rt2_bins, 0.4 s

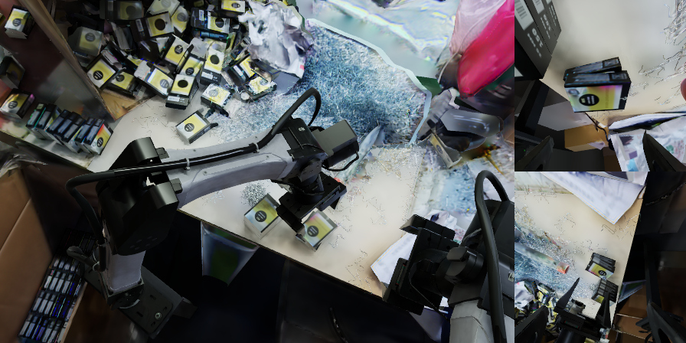R 319 -163 201, 21 31 -93, -94 -21 -28, 91. L 336 -14 97, -4 -39 -92, 97 -25 7, 82. Camera 89 -42 800, 34 24 -91, 58 -81 0

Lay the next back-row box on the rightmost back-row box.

0 128 128 128 128 128 128 0 129 132 147 130 121 127 24
